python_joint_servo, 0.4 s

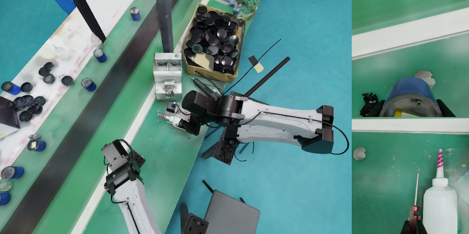R joints 9 49 38 -46 -9 5, 224 -168 125, 50 24 -83, 16 -97 -18, 10. L joints -29 102 74 -47 -5 -17, 343 57 83, 28 -5 -96, -20 -98 -1, 58. Camera 153 3 778, 15 -28 -95, -90 -43 -2
right.servo_j([0.159, 0.857, 0.661, -0.804, -0.157, 0.081])
right.gripper.move(0.010)
left.servo_j([-0.504, 1.774, 1.297, -0.822, -0.084, -0.291])
left.gripper.move(0.058)

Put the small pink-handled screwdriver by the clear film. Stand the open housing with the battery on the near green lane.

right.servo_j([0.551, 0.986, 0.646, -0.673, 0.112, 0.369])
right.gripper.move(0.008)
left.servo_j([-0.384, 1.989, 1.560, -0.873, -0.040, -0.146])
left.gripper.move(0.055)
